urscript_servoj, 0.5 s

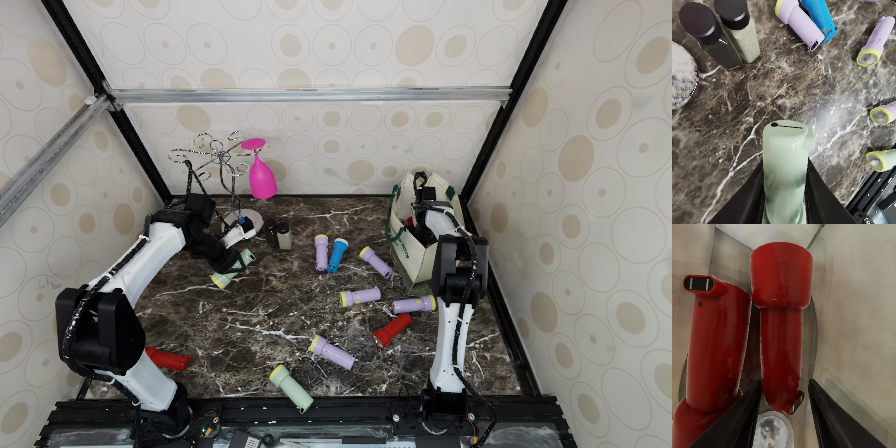R joints -4 131 105 -47 8 -12, 502 -364 32, 26 -16 -95, 8 -98 19, 50. L joints -9 97 83 -62 22 36, 344 195 152, 15 -39 -91, -73 -66 16, 36. Camera -120 -59 878, 64 -2 -77, -1 -100 1
servoj([-0.0743, 2.2912, 1.8307, -0.8275, 0.1432, -0.2038]) # right
rq_move(121) # right
servoj([-0.1609, 1.6953, 1.4401, -1.0829, 0.3829, 0.6266]) # left
rq_move(159) # left

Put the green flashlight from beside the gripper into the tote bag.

servoj([-0.0745, 2.0747, 2.0031, -1.1713, 0.0608, -0.1003]) # right
rq_move(124) # right
servoj([-0.2351, 1.6243, 1.5402, -0.9486, 0.6268, 0.2272]) # left
rq_move(200) # left
